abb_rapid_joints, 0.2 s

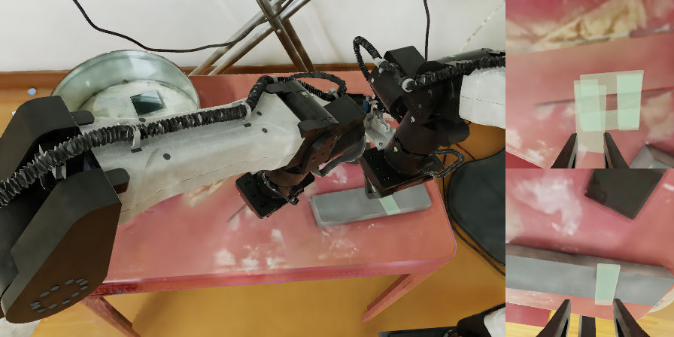R joints 15 93 58 -57 0 -2, 250 -246 61, -3 -1 -100, 29 -96 0, 42. L joints -59 131 107 -66 -10 -93, 252 -53 45, 15 10 -98, 55 -83 0, 25. Camera 10 3 582, 48 -6 -87, -7 -100 3
T_ROB_R: MoveAbsJ [14.6,92.8,57.7,-57.2,0.2,-2.1], vmax, fine, tool0;
T_ROB_R: g_MoveTo 41.6;
T_ROB_L: MoveAbsJ [-58.9,131.2,107.2,-66.5,-9.9,-92.5], vmax, fine, tool0;
T_ROB_L: g_MoveTo 24.6;

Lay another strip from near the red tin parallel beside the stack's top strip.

T_ROB_R: MoveAbsJ [12.6,90.4,56.4,-56.1,0.4,-4.1], vmax, fine, tool0;
T_ROB_R: g_MoveTo 42.1;
T_ROB_L: MoveAbsJ [-59.7,133.3,111.3,-70.3,-11.8,-95.9], vmax, fine, tool0;
T_ROB_L: g_MoveTo 19.2;
